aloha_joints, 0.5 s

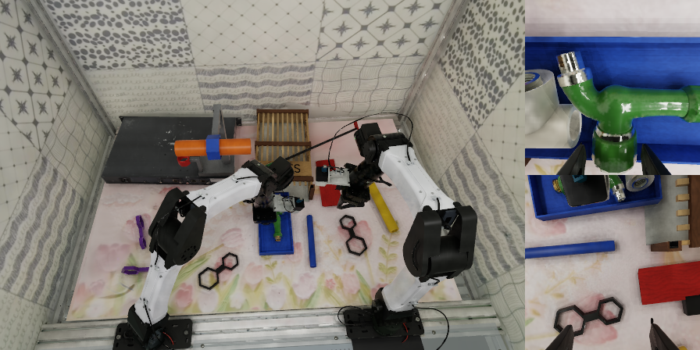R joints 4 94 82 -73 -19 -76, 308 -224 150, 4 34 -94, 99 -15 -2, 61. L joints -46 125 102 -61 -2 45, 312 -10 45, 7 -5 -100, -100 1 -7, 44. Camera -138 5 928, 57 -1 -82, -5 -100 -2
[-0.802, 2.185, 1.782, -1.073, -0.037, 0.783, 0.49, 0.078, 1.639, 1.428, -1.268, -0.334, -1.324, 0.67]

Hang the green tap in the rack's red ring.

[-0.798, 2.205, 1.750, -1.027, -0.031, 0.777, 0.48, 0.078, 1.639, 1.428, -1.268, -0.334, -1.324, 0.68]
